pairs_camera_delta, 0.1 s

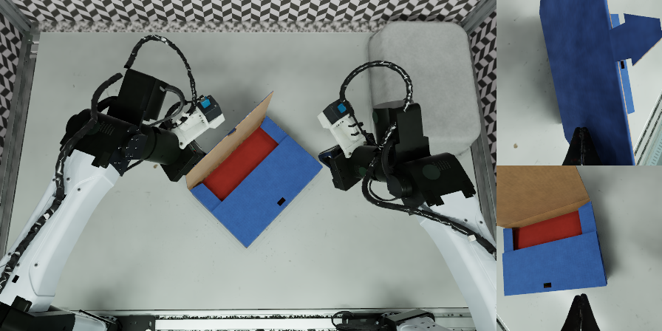R 149 -16 706, -50 -10 86, 78 -50 39, 0. L -88 -16 688, 53 15 84, 55 69 -47, 0. Camera 851, 1 -25 -97

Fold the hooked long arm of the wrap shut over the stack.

R: position x=+0 y=+0 z=+0 rotation rx=+0.0 ry=+0.0 rz=+0.0 | L: position x=-11 y=-10 z=-7 rotation rx=+2.0 ry=-0.4 rz=-1.4
